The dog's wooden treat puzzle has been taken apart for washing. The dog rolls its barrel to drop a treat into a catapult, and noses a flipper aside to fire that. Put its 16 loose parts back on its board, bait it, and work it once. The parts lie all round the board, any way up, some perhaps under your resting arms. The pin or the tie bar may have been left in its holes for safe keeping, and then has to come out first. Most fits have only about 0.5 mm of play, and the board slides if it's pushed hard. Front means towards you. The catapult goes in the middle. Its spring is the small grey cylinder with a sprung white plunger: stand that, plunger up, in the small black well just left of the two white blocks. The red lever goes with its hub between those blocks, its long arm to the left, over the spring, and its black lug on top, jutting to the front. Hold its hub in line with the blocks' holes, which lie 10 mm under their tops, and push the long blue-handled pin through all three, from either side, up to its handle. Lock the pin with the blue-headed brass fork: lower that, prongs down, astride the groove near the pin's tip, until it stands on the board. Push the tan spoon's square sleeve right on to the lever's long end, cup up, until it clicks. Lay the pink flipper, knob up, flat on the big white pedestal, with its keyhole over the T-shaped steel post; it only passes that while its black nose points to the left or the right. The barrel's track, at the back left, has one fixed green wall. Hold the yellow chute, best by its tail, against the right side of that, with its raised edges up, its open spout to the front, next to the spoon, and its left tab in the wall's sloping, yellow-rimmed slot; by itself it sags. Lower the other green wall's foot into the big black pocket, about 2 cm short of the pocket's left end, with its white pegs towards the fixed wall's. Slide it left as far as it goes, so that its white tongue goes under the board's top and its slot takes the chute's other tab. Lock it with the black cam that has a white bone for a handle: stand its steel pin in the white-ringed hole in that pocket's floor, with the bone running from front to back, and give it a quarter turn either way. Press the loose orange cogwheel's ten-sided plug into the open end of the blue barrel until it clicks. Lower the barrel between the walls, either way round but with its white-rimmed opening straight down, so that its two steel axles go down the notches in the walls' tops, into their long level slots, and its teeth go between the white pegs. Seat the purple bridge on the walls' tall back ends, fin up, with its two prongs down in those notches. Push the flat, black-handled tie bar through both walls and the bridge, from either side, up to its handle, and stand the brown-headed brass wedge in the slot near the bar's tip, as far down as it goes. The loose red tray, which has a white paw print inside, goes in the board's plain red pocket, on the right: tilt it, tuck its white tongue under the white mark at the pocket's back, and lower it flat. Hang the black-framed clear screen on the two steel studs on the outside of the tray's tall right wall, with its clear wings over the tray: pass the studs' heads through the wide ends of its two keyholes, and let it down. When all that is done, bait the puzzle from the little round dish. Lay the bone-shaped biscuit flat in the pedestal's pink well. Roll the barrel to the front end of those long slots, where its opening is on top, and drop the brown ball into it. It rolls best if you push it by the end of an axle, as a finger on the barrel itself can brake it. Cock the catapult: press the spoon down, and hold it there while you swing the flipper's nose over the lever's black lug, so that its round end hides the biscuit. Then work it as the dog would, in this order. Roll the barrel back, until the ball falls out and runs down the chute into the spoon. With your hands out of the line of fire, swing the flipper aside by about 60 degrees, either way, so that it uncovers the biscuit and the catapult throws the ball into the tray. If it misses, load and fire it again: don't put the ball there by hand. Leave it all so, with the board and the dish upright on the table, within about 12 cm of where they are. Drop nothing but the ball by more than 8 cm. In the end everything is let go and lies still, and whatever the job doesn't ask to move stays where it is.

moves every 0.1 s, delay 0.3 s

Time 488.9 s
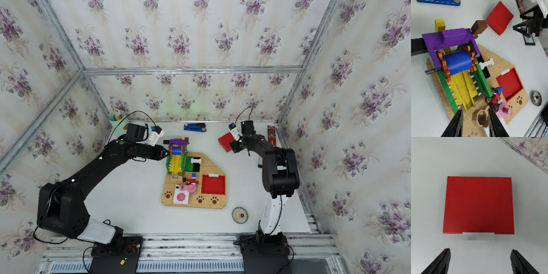C550 R542703406484580558585481548068 L452676370559571537579457457029

R501530500496501500500
R500529500496501500500
R500526499496501500500
R500525498495501500500
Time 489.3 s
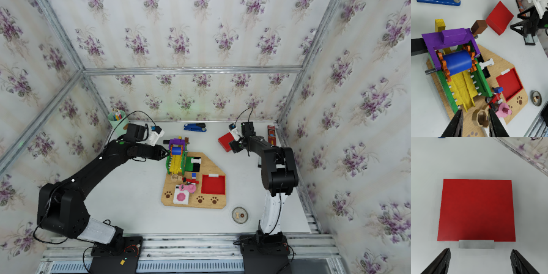C550 R542706408483579559586481548068 L452676370559571537579457457029

R501522498496501500500
R501521498496501500500
R501519498496501500500
R501519498496501500500
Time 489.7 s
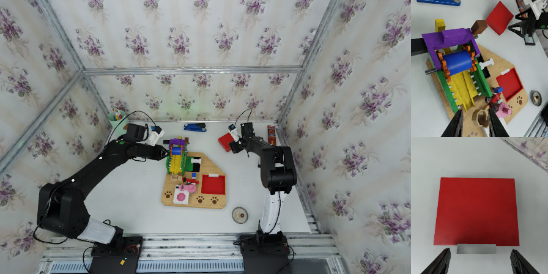C550 R542708409483579559586482549068 L452676370559571537579457457029

R501519498496501500500
R501519498496501500500
R500518498496501500500
R500518498496501500500
R500515498497501500500
R501511499
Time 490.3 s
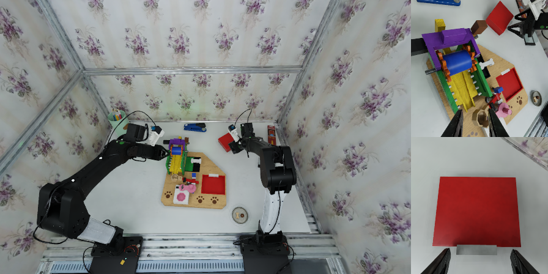C550 R542709409484579559586482549068 L452676370559571537579457457029

R501509499
R501510498
R501510498
R501510498
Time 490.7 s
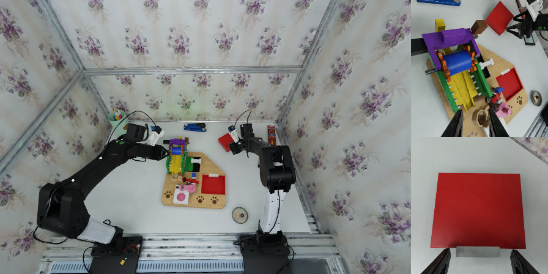C550 R542711409484580558585482549068 L452676370559571537579457457029

R501510498
R501510498
R501510498
R501510498
R501510498
R501510498
R501508498
R501506498
R501506498
R501506498
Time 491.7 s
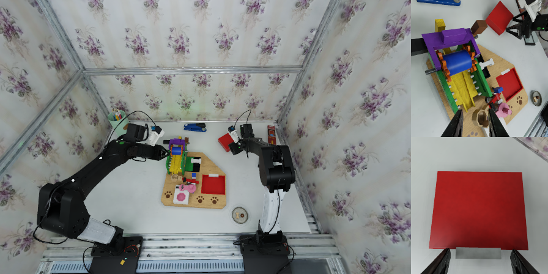C550 R542712409484580558586483549068 L452676370559571537579457457029

R501506497
R501506497
R501506497498500500460
R501506497498500500460
R501506497498500500460
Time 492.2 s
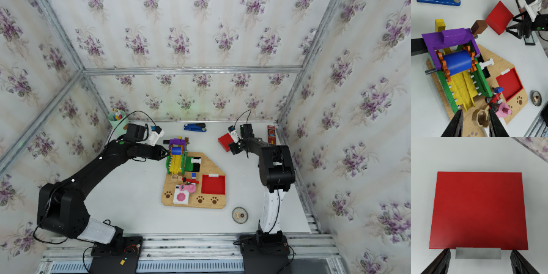C550 R542712409483580558586483548068 L452676370559571537579457457029

R501506496498500500460
R500506496498500500460
R500506496498500500460
R501506496
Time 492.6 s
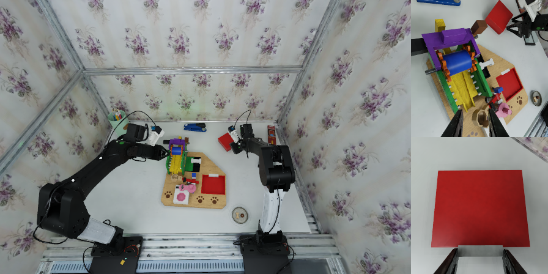C550 R542712409483580558586483548049 L452676370559571537579457457029

R500506496
R500505496
R501505496
R501506496
R500506496
R500505497
R500506496
R500505496
R501505496
R501506496
R500505496
R500505496
R501506496
R501506496
R500506496
R500505496
R500506496
R501505496
R501505496
R500505496
R500505496
R500506496
R500505496
R500505496
R500502499499500500514
R500499501500500500509
R501502501500500500508
R501504501
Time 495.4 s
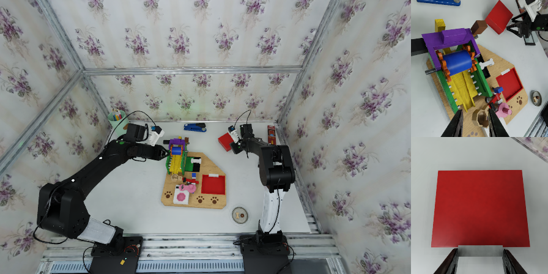C550 R542712409483580558586483548049 L452676370559571537579457457029

R501503501
hold
hold
hold
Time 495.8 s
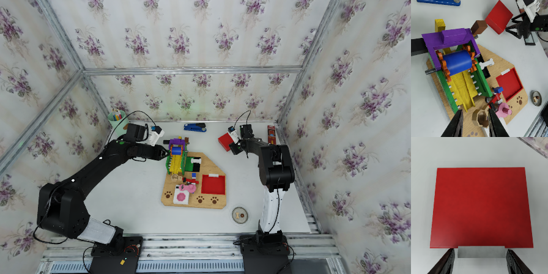C550 R542713409483580557586483549058 L452676370559571537579457457029

hold
hold
hold
hold
hold
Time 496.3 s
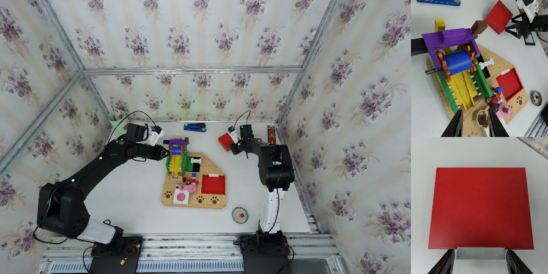C550 R542713409483580558586483548058 L452676370559571537579457457029

hold
hold
hold
hold
